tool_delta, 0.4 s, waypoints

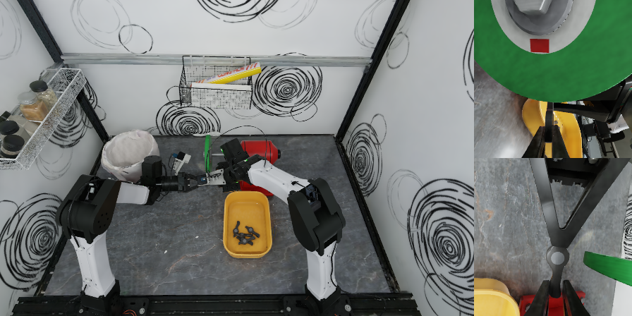R -62 755 527, -50 80 33, -20 -48 86, 15. L -120 756 520, 97 18 18, 24 -86 -45, 8. Camera 883, 1 76 64, 100 -1 0

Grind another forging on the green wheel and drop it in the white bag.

R504522502494504501485 L519501495501504500492
